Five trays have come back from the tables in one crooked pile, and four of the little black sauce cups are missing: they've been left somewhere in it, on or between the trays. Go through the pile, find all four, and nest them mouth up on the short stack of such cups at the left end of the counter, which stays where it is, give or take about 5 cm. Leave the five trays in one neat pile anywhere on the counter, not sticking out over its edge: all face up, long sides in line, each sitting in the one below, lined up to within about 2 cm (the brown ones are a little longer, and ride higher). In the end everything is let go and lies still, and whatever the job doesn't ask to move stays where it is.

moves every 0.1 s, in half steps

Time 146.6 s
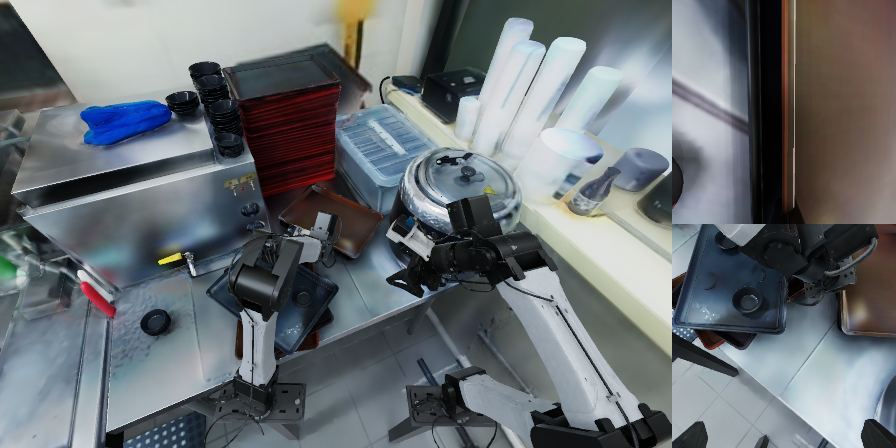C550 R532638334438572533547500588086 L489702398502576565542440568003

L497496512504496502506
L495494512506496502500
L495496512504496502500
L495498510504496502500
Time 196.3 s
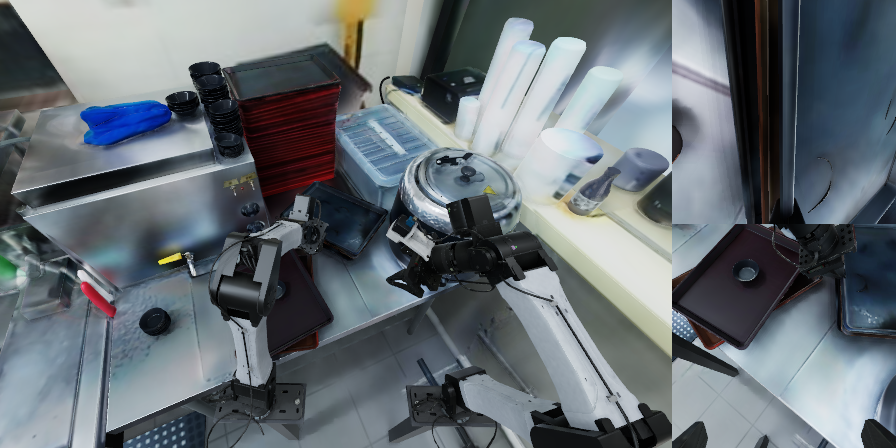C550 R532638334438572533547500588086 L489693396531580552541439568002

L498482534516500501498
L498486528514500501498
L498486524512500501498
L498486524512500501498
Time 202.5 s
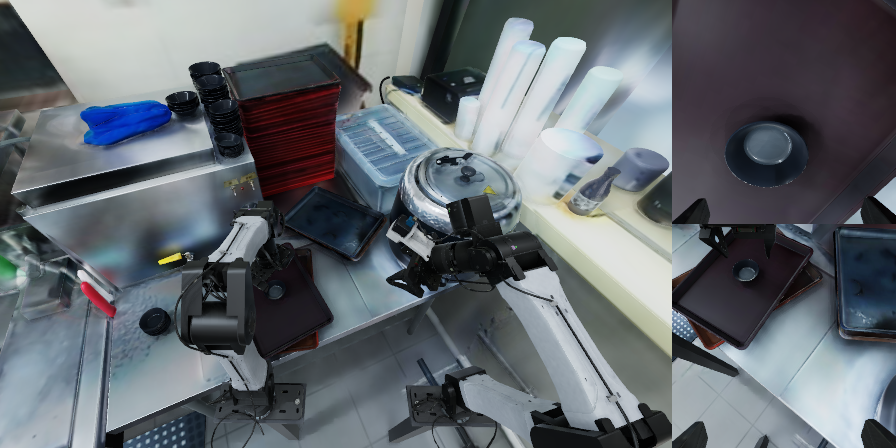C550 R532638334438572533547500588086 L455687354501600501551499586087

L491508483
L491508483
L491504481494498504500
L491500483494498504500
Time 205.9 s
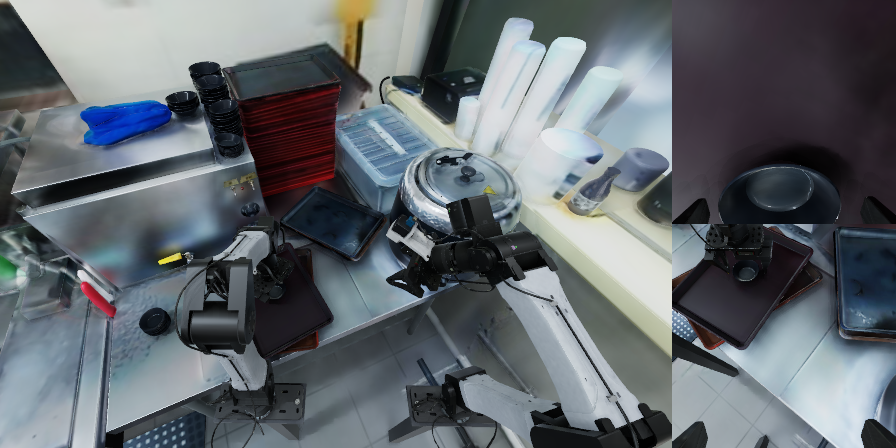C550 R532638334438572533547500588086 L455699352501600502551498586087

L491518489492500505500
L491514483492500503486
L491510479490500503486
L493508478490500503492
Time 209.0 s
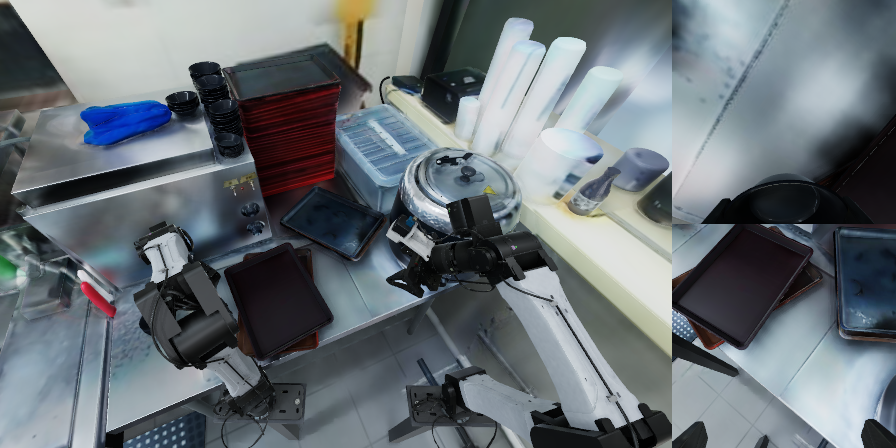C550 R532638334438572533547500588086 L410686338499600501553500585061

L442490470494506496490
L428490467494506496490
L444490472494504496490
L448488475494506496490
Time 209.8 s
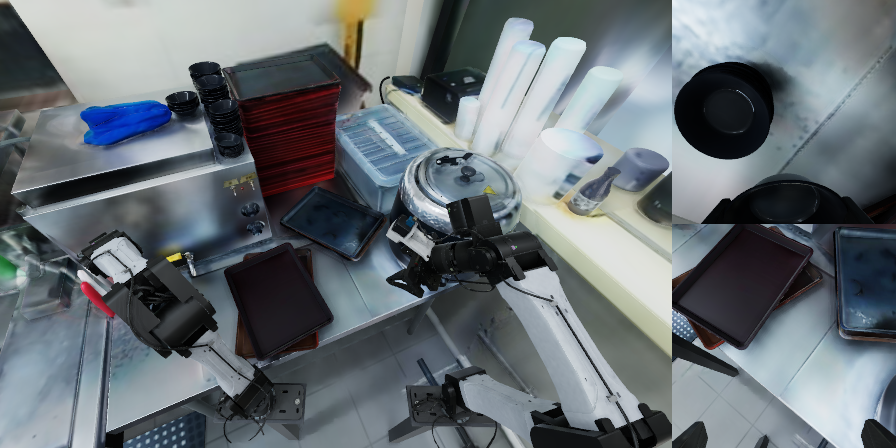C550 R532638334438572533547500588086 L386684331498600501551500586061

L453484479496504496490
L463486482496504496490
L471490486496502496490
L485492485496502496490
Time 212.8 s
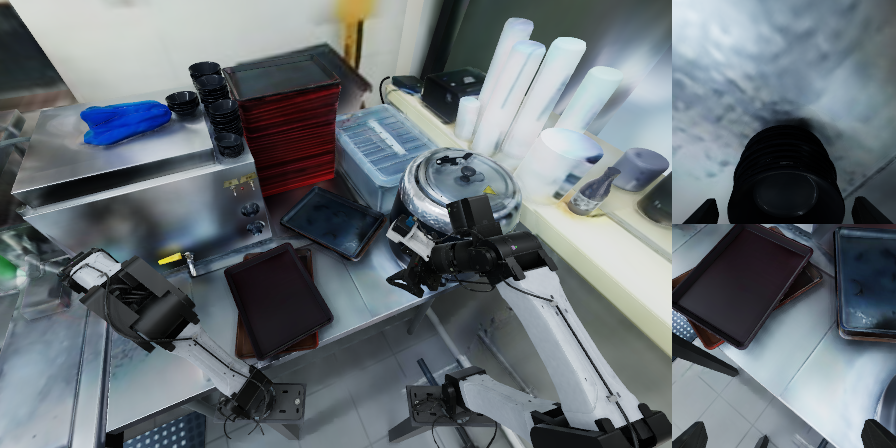C550 R532638334438572533547500588086 L374694327499600500551500586077

L508494494496500496510
L506482494496500496510
L506458494498500498506
L504436496
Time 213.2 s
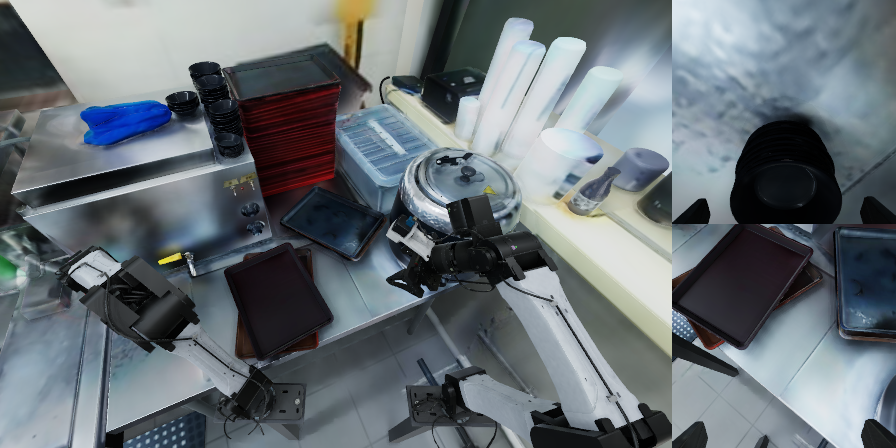C550 R532638334438572533547500588086 L374692328499600500551500586087

L530432500510508493500
L556434502523516488500
L586452498533522484500
L604466497541526483500
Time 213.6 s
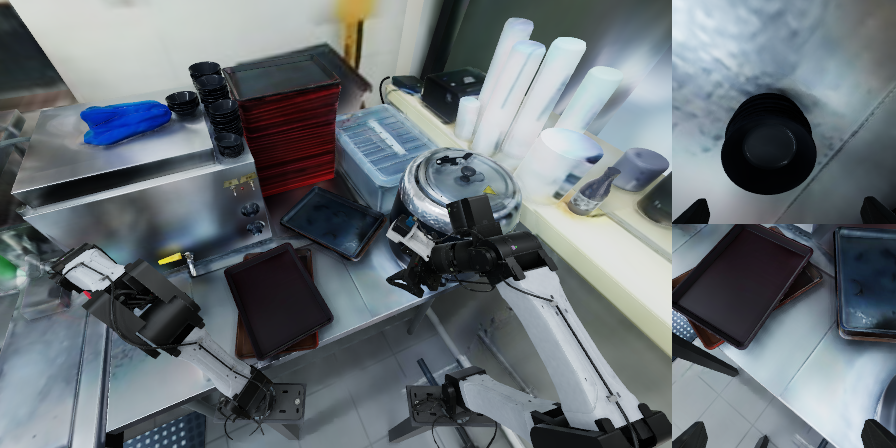C550 R532638334438572533547500588086 L378686327502600507555493583087

L582478503533520486500
L575484509535520488487
L575484515539520489487
L569486510533516490493
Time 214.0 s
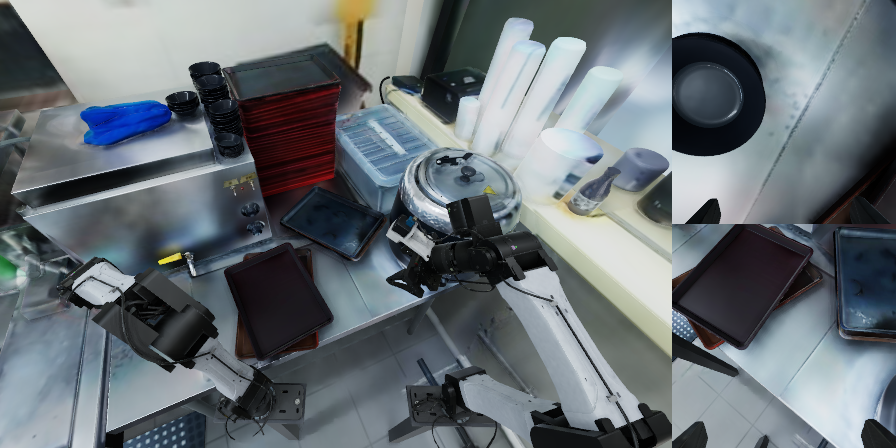C550 R532638334438572533547500588086 L393687326514597521561475575075

L573480513536518492486
L575482519540520491486
L569486516534516492493
L573488515535516490487
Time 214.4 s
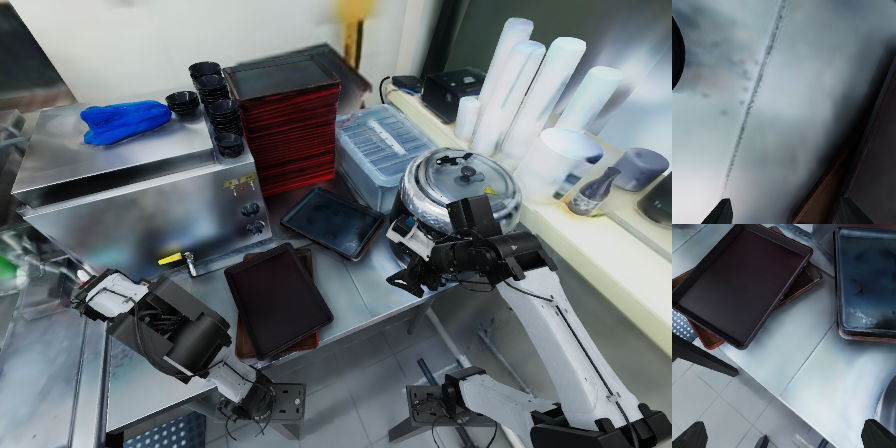C550 R532638334438572533547500588086 L403687326521592532565462566059

L577490517539518489487
L571492513535516490492
L573486513539518489486
L571480513541518489486
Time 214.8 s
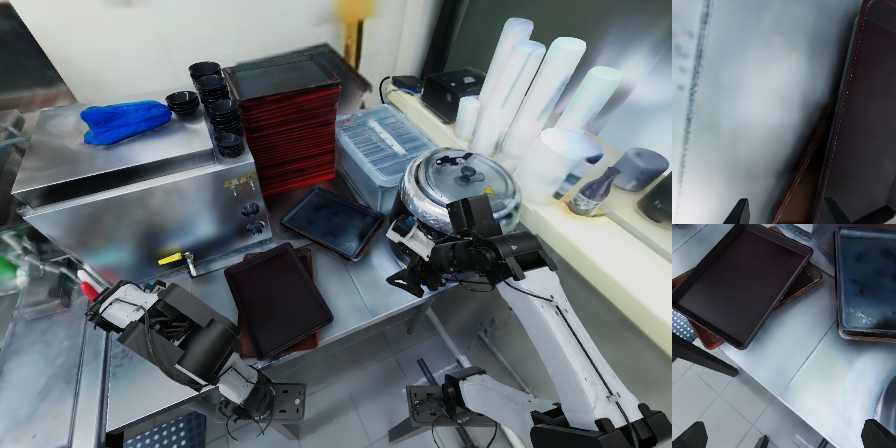C550 R532638334438572533547500588086 L413688326529587541566451557042

L559480512536514492493
L557486514534512492494
L553490517530510492494
L553496515528508492500
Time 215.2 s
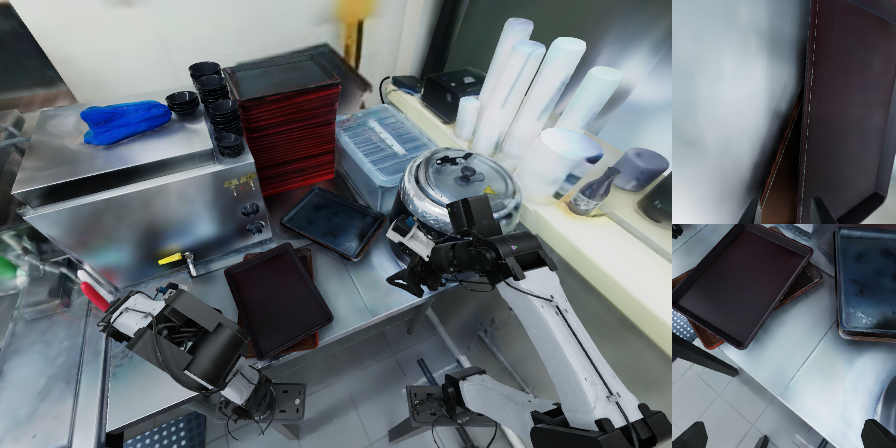C550 R532638334438572533547500588086 L422689326537579550567441545030

L543498513520504495500
L531498514516502497500
L525498514512502497500
L523498515510502497500
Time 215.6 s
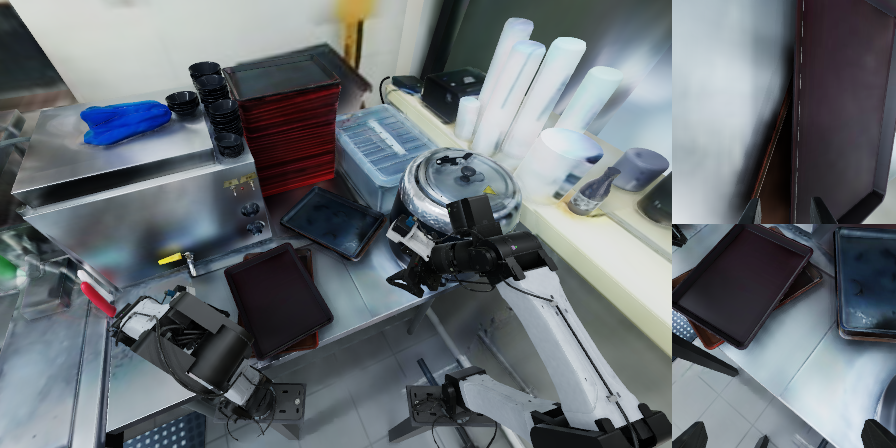C550 R532638334438572533547500588086 L426691327538577552567438542030

L523498513508500497500
L525498512506500496500
L525498510506498496500
L521496511506498496500
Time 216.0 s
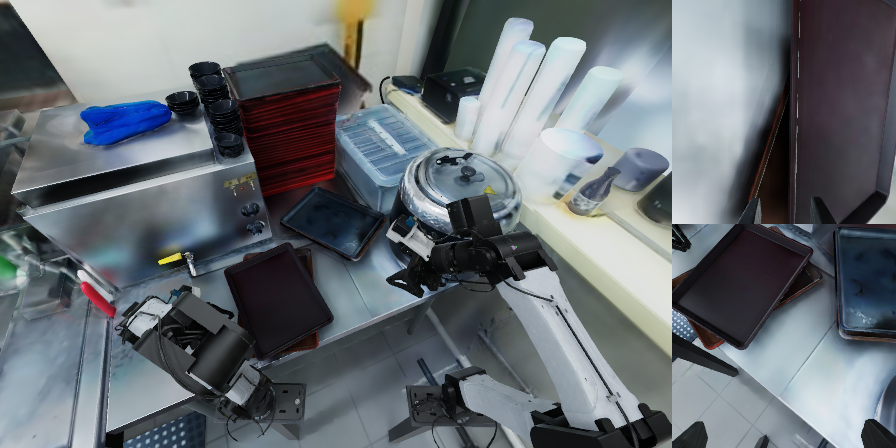C550 R532638334438572533547500588086 L428693327539577551567438541030

L517492509506498496500
L513488509506498496500
L513486509506498496500
L512486507506498496500
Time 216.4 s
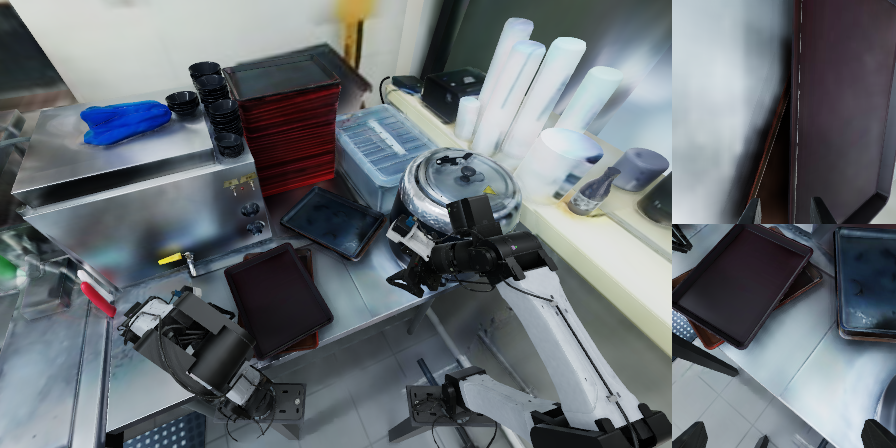C550 R532638334438572533547500588086 L428694327539577551567438542030

L512486507508498495500
L512486507508498497500
L512486507508498497500
L512486507508498495500
L512488507506498496500
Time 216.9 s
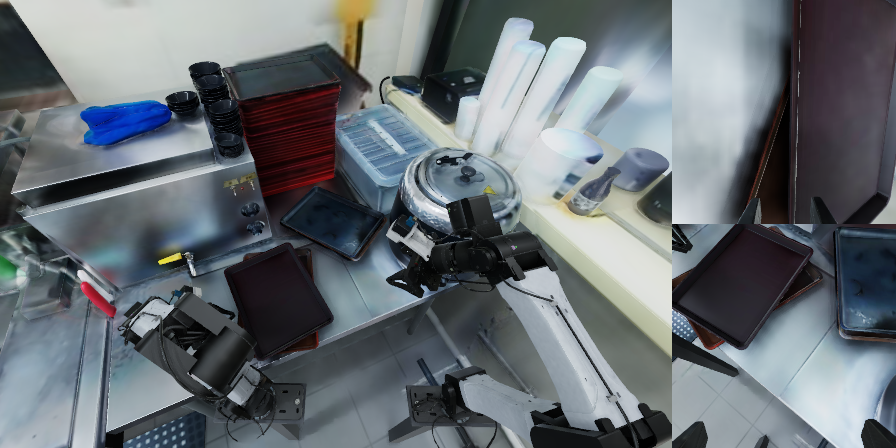C550 R532638334438572533547500588086 L428694327538577551567439542030

L512488507506498496500
L512488507506498496500
L512488507506498496500
L512488507506500496500
L514488507506500496500
L514488507506500496500
L514488507506500496500
L512488507506498496500
L512488507506498496500
L512488505506498496500
L510490505506500496500
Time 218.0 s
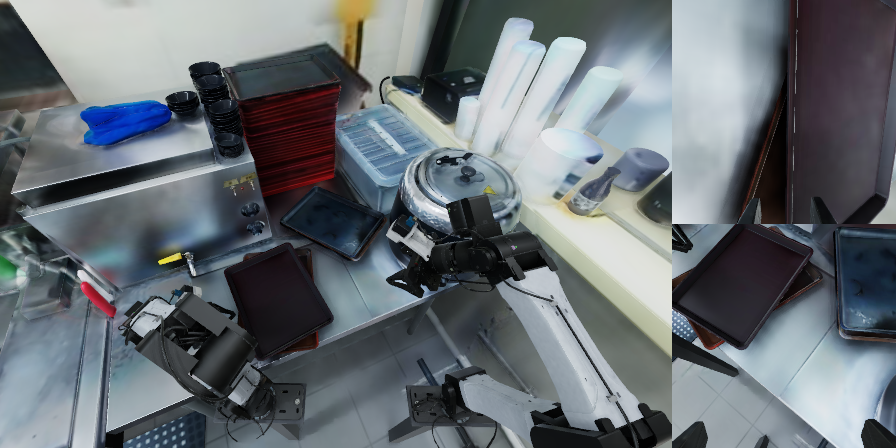C550 R532638334438572533547500588086 L429693328538576552567438542030

L510490505506500496500
L510490503506500496500
L510490503504500496500
L510492503
L510492503
L527504510508500495500
L541516517512498495500
L547524521512498495500
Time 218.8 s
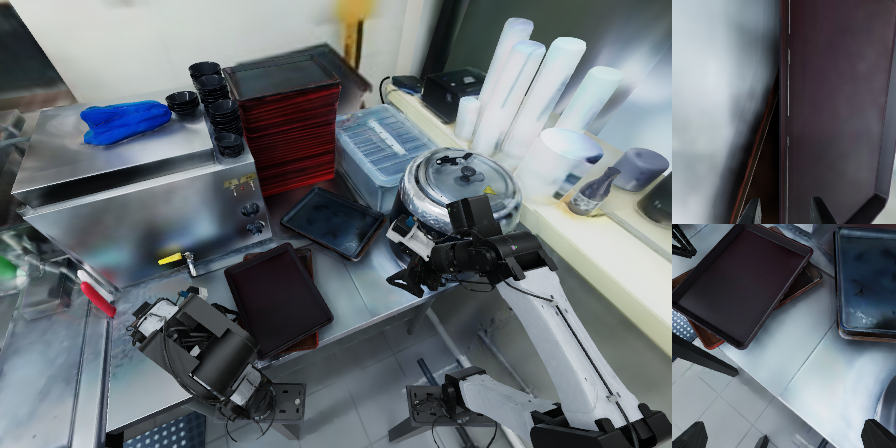C550 R532638334438572533547500588086 L433696328541575552566436540030

L538524526512496497500
L520516529512496501500
L512512525510496501500
L505504522510496501492
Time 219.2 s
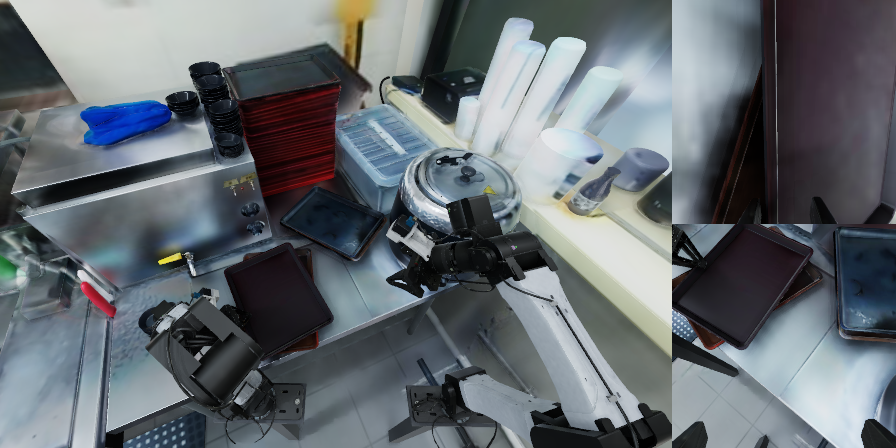C550 R532638334438572533547500588086 L438700330541574554566436539028

L503500518508496499492
L503496514508496499492
L505494512506496498500
L506494508506498498494
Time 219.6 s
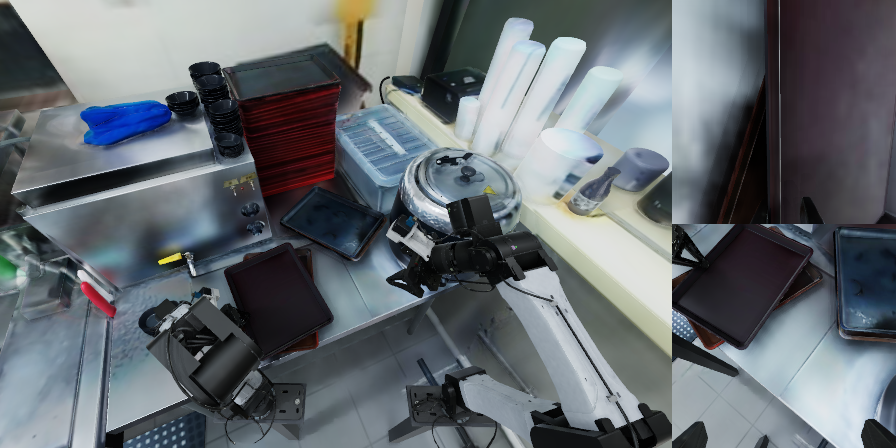C550 R532638334438572533547500588086 L437701331539574555566436539018

L506492508506498498500
L506492506506500498500
L506490506506500498500
L506490506506500498500
L506490506506500498500
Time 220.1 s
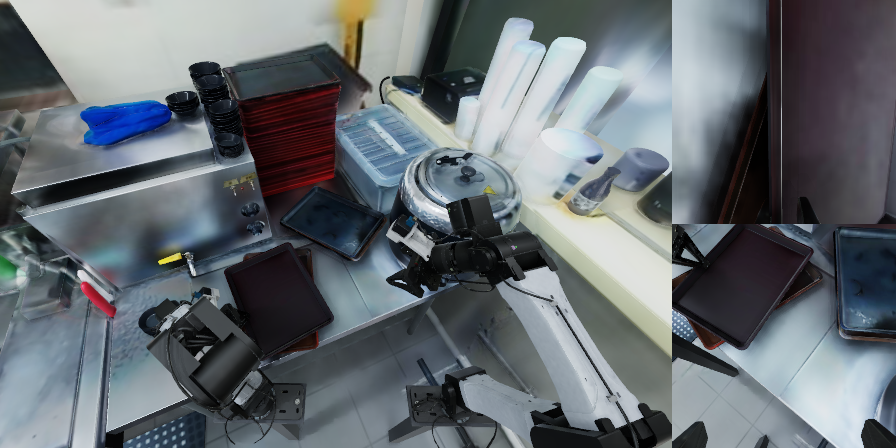C550 R532638334438572533547500588086 L437701332539574555566436540015

L506490506506500498485
L506490506506500498485
L506490506506500498500
L506490506506500498500
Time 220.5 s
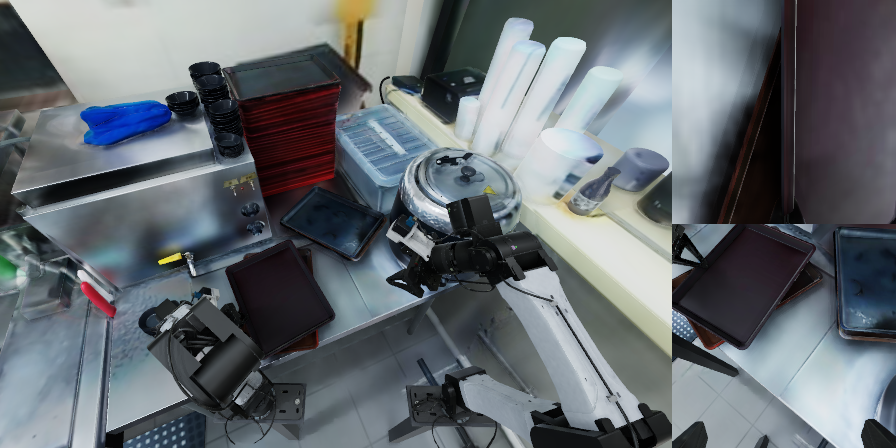C550 R532638334438572533547500588086 L437701332539574555566436539002

L506492506506500496500
L506494506504500496500
L519466511501494488498
L533440516497486482498
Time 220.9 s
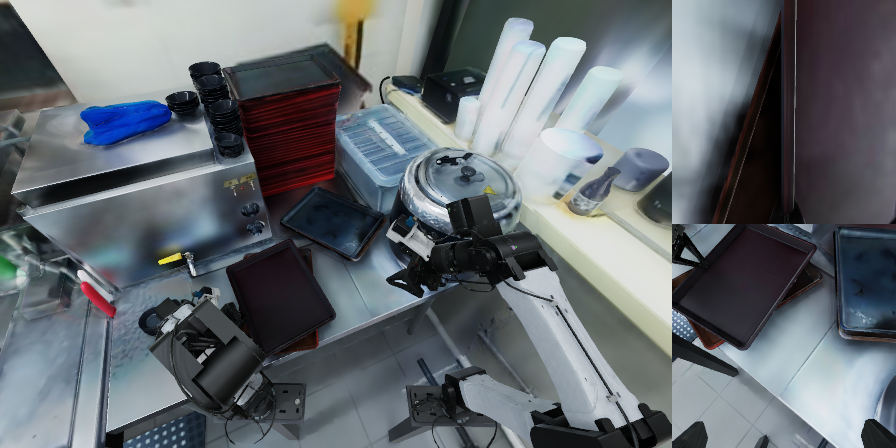C550 R532638334438572533547500588086 L438700332539574555566436540002

L548416537499484484498
L554404557501482488498
L554416567501484492498
L548432567502482494498
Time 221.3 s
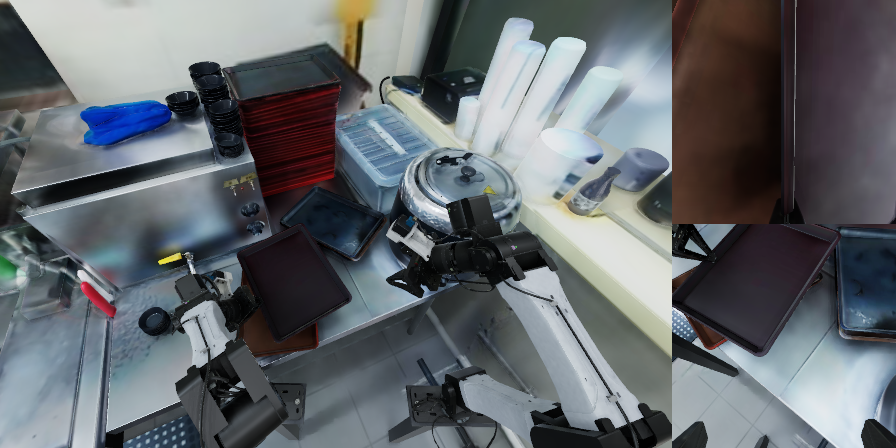C550 R532638334438572533547500588086 L450688338541572556563433539002

L528454556498482496498
L520458563502480502498
L521454573508482505498
L521452573513484509498
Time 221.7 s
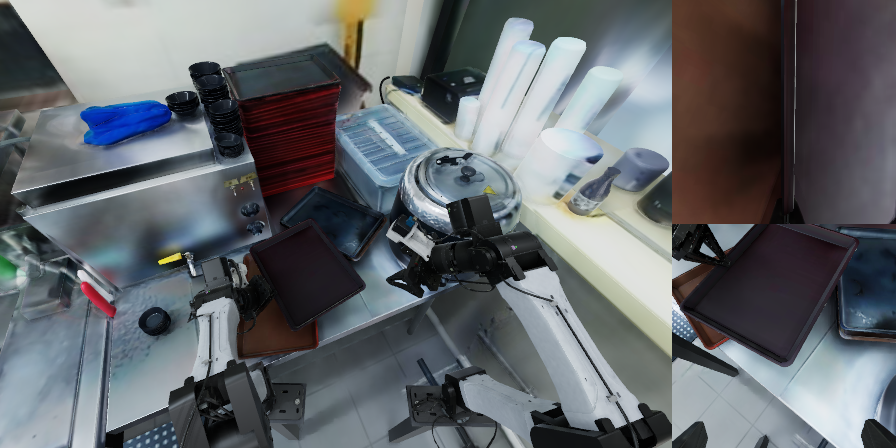C550 R532638334438572533547500588086 L459685343542574553561434544002

L525448581516484507498
L526446589518484507498
L532446592520484507498
L536452598520486505498
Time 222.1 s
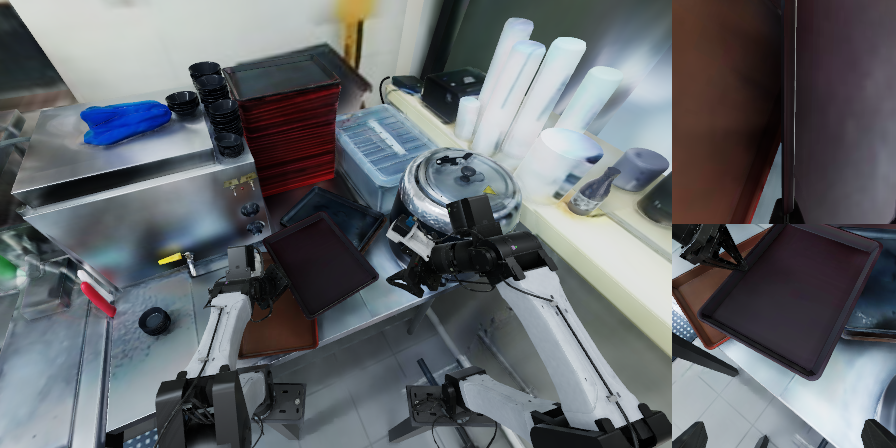C550 R532638334438572533547500588086 L468683350541574553562435544002

L539456602520486505498
L541458606520488503498
L528456596522488503498
L519456607522486503498
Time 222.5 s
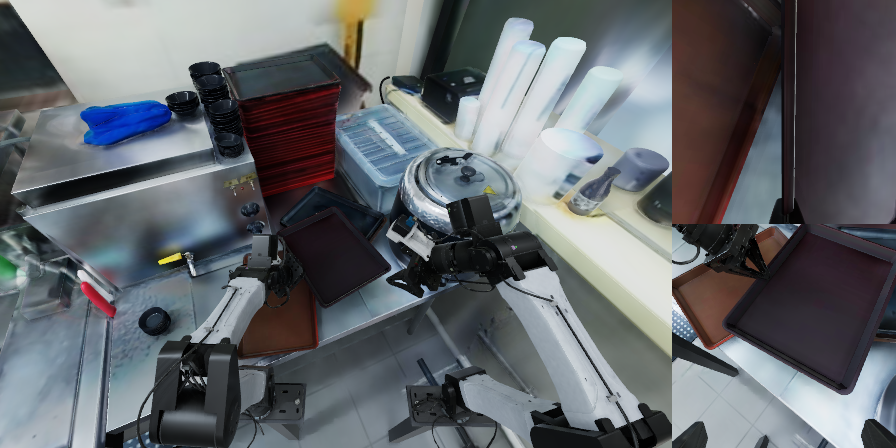C550 R532638334438572533547500588086 L476683356541575551562436545002

L516460617522486503498
L518464625520490503498
L504462632520486503498
L491460635520480503498
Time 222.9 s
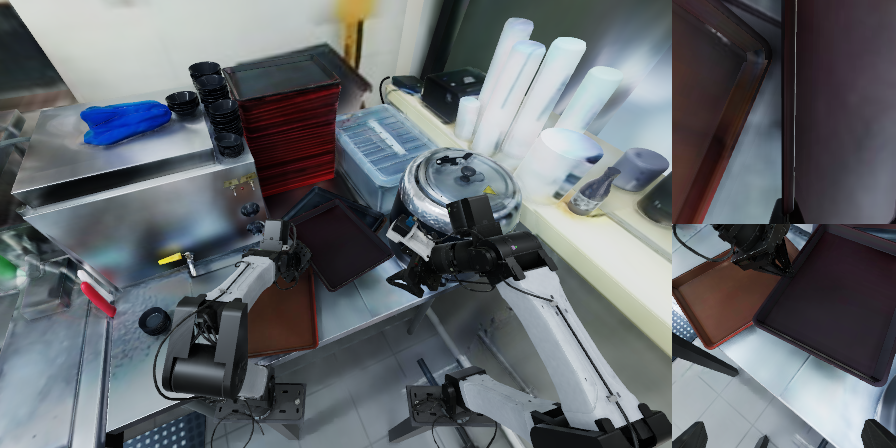C550 R532638334438572533547500588086 L480684369539577551561437548002

L479458636520476503498
L478460632520468503498
L480462628520462501498
L489464617520458501498
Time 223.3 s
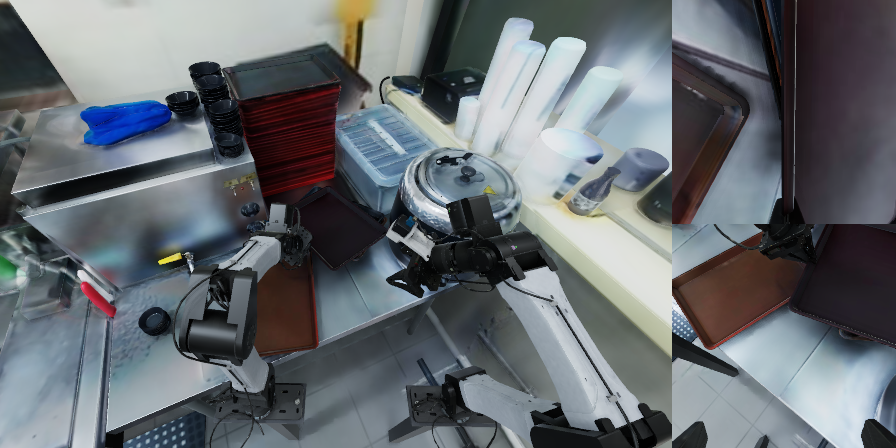C550 R532638334438572533547500588086 L479684382534577554556437554002

L499464608520456501498
L510466598520456501498
L514466593520456501498
L518474589522458501498
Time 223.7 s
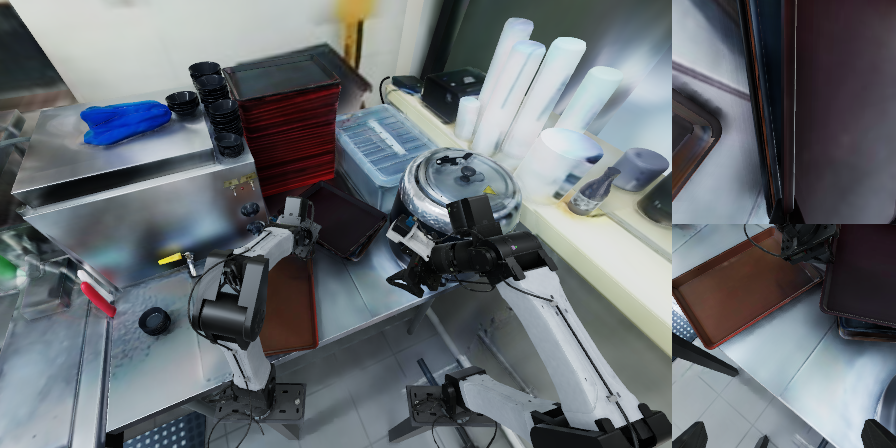C550 R532638334438572533547500588086 L482685390525578558547438563002

L515478583522462501498
L509476572522468501498
L500478562520476503498
L494478557522482503498
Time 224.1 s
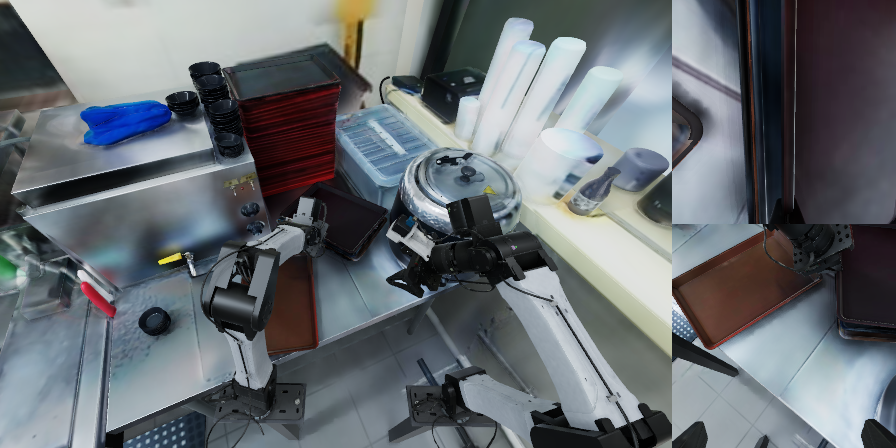C550 R532638334438572533547500588086 L486688393518579559540440569002

L493480555522486503498
L495482550522488503498
L497484546520490503498
L499488544518492505498
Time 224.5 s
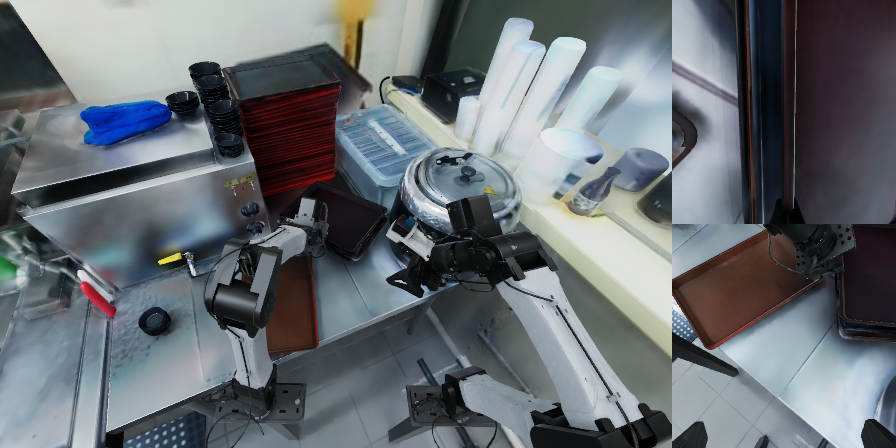C550 R532638334438572533547500588086 L487690395518578560539439569002

L499492540518492505498
L497492540516492505498
L495486540518492505498
L490484539518492505498
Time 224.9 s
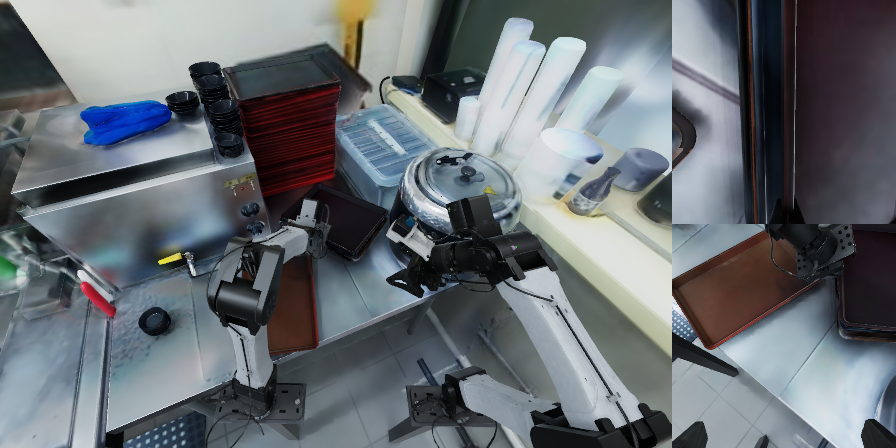C550 R532638334438572533547500588086 L488691395518579559539440569002

L490480539518492505498
L490480539518492505498
L490480539518492505498
L490482539518490505498
L490480539518492505498
L490482539518492505498
L490482539518492505498
L490482537518492505498
L490482537516492505498
L490482537516492505498
L490482537516492505498
L490482537516492505498
L490482537516492505498
L490482537516492505498
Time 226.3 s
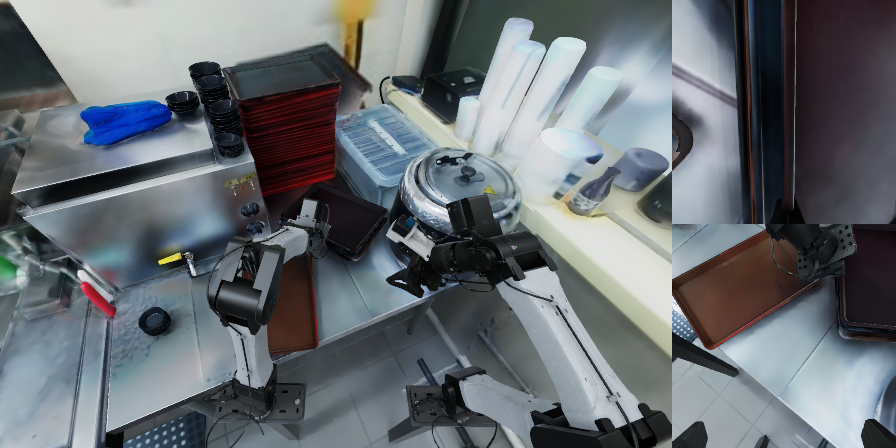C550 R532638334438572533547500588086 L487691395517578560539439569002

L492482535516492503498
L496478530514494501498
L500478524512496499498
L501480520510498499498
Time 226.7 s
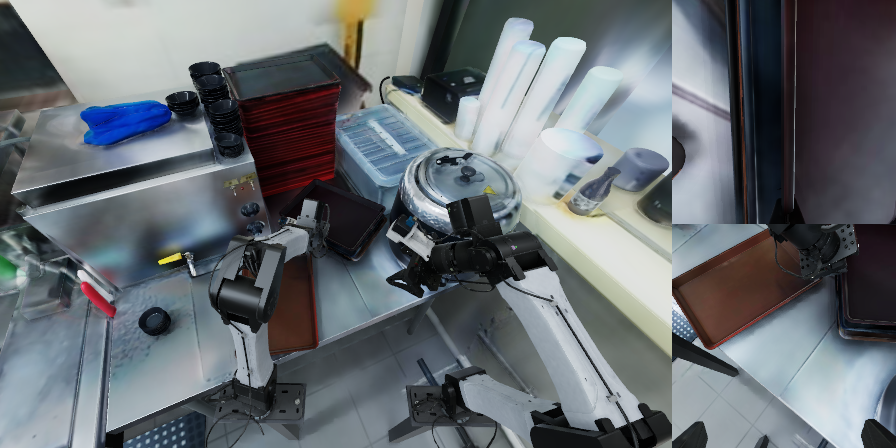C550 R532638334438572533547500588086 L486691397514577563539437568002

L501482518508498499498
L501482516508498499498
L501482516508498499498
L501484514508498497498
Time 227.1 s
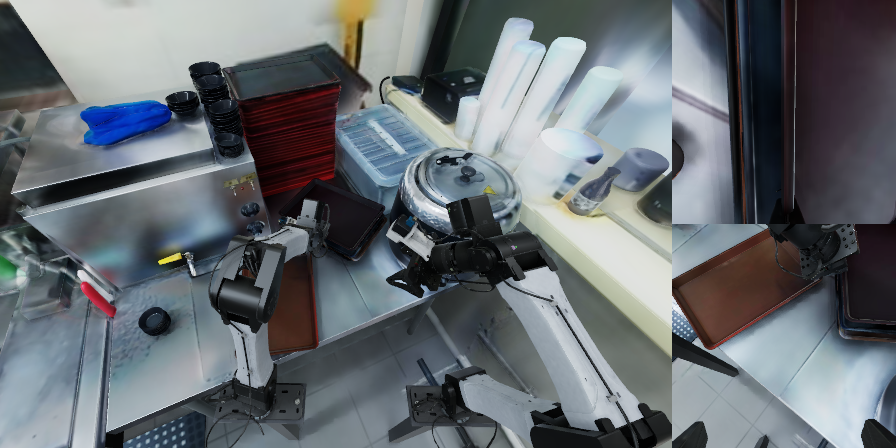C550 R532638334438572533547500588086 L486691398514576563539437567002

L503484514508498497498
L503484514508498497498
L503484512506498498498
L503486512
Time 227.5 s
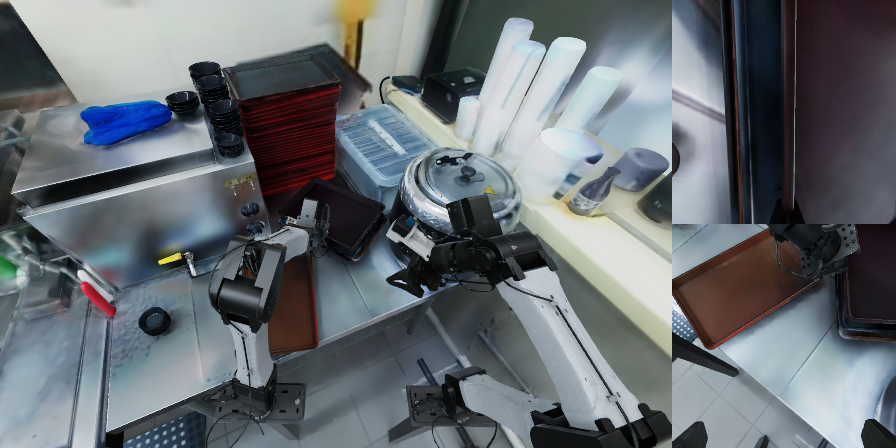C550 R532638334438572533547500588086 L486691398514576564538437567002

L503486512
L503500512504500500498
L503514512502500502498
L503524512500500502498
L503530510
L503526508502500502498
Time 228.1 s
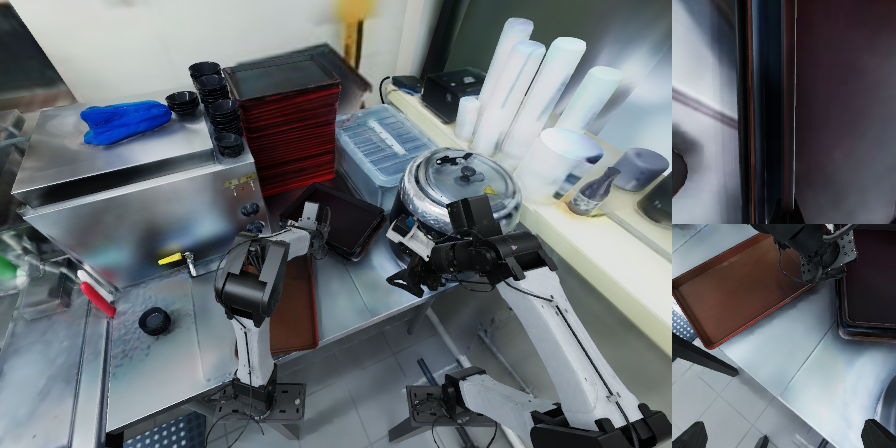C550 R532638334438572533547500588086 L486696398513578562539439569002

L502520506
L500522498500500502498
L495524490496500504498
L495526486492500505498
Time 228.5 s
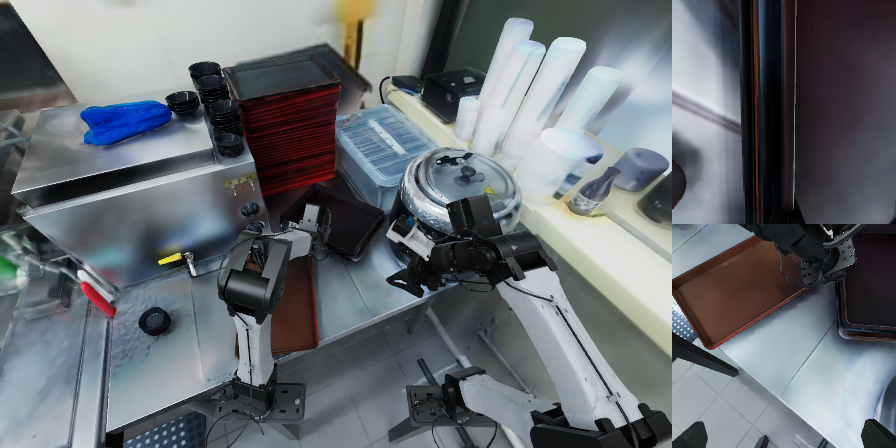C550 R532638334438572533547500588086 L487698399513578562539439569002

L493526482492500505498
L495522482492500505514
L495520484492500505506
L495520484492500505500
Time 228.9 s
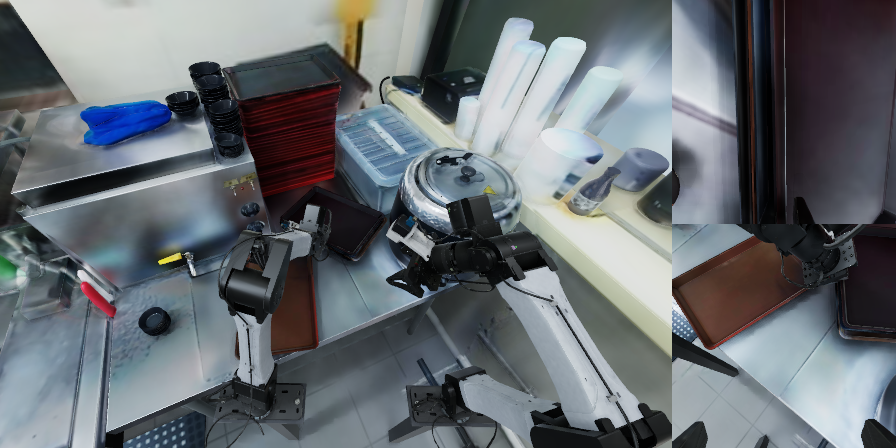C550 R532638334438572533547500588086 L487698399513577562539438568008

L491524479488500505500
L493522480490500505500
L493522480490500505500
L493522480490500505500
L493518478490500505524
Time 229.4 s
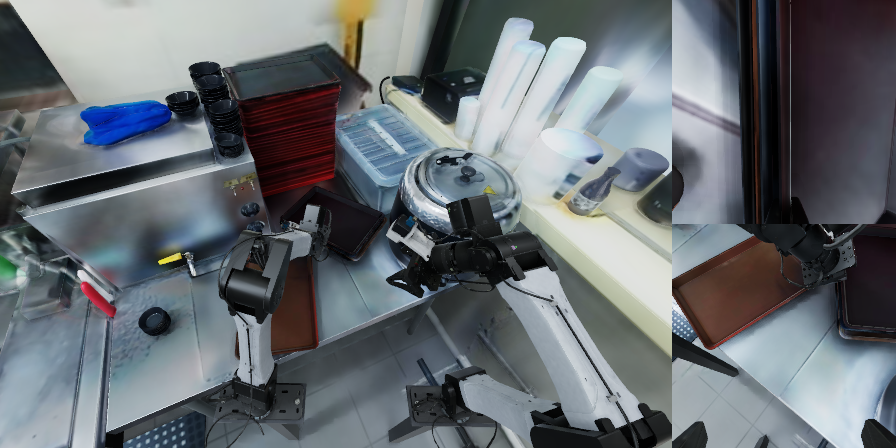C550 R532638334438572533547500588086 L487698399513577563539438568011

L491516479490500505524
L484504469488500505514
L475498456484500507500
L471474448486500505500
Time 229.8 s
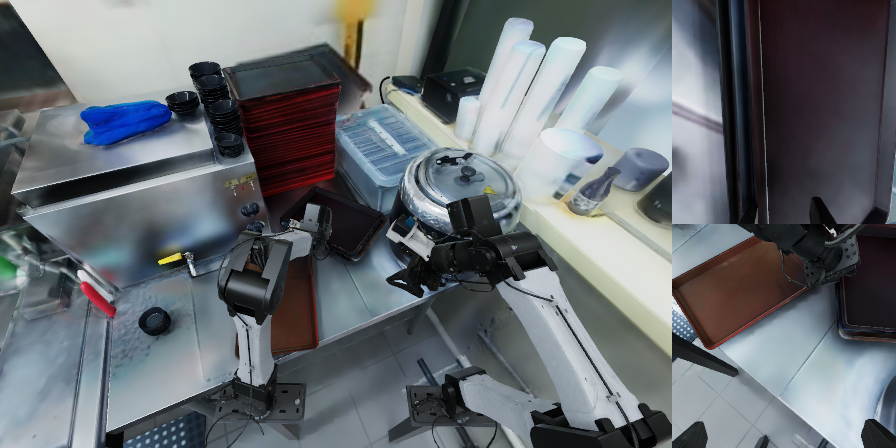C550 R532638334438572533547500588086 L487696399514576564539436567029

L468452444488500505500
L462454434494516504500
L457464429498530504500
L444494415498540506500
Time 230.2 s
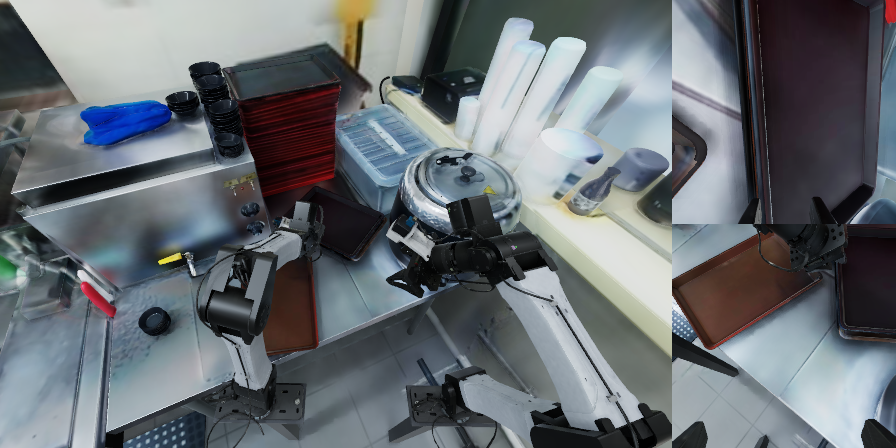C550 R532638334438572533547500588086 L482688393516575564543436564029

L444512411498544506500
L459514424498542504500
L463508430502542502500
L464502432504542502500
